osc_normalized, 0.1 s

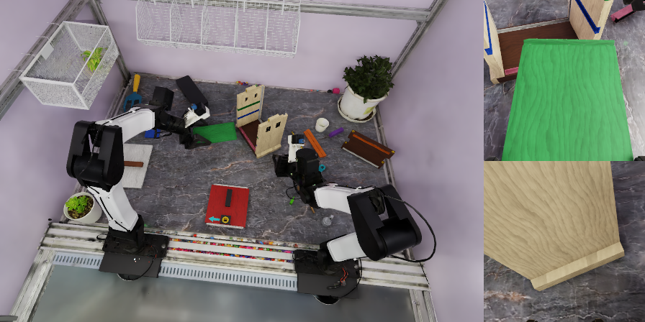R 337 -137 79, 74 44 -50, 29 -89 -34, 31. L 380 133 124, 20 -80 -56, -96 -27 5, 78. Camera -160 -30 888, 50 3 -87, 10 -100 2

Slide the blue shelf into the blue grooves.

[-0.008, 0.022, 0.016, -0.064, -0.071, 0.054, 0.28, 0.005, -0.008, 0.013, -0.004, -0.011, -0.003, 0.16]
